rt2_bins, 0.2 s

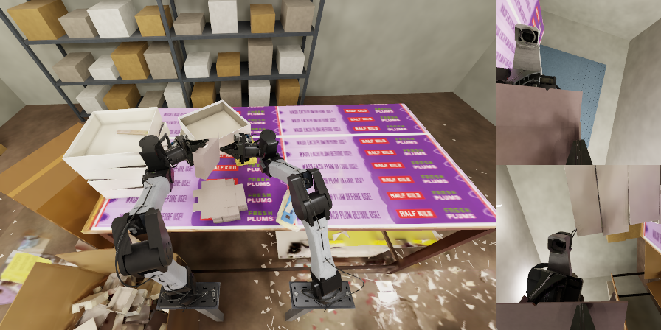R 460 117 274, 1 100 7, -17 7 -98, 0. L 425 168 349, 55 -83 2, 25 19 95, 1. Camera -125 6 860, 65 2 -76, 0 -100 -2

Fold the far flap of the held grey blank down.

0 121 134 129 128 128 128 255 128 128 128 128 128 128 255
